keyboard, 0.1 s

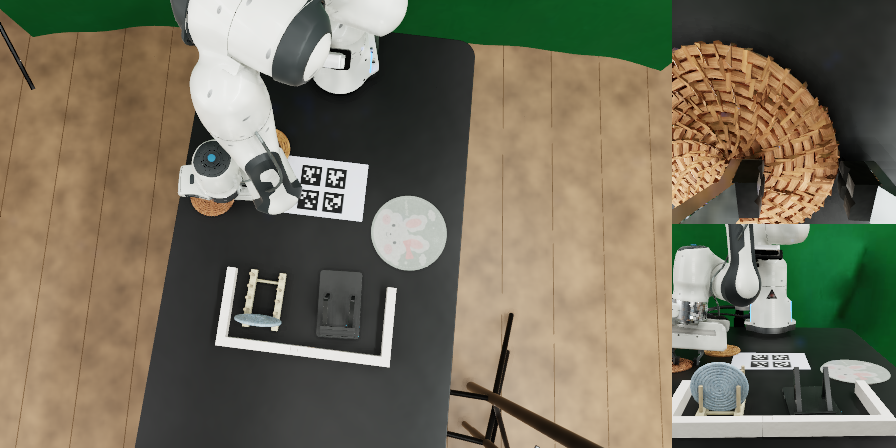R -258 1226 276, -10 100 0, 99 9 -4, 35. Camera 1242, 0 99 17, 100 0 0

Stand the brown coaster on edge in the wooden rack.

> a6 x1
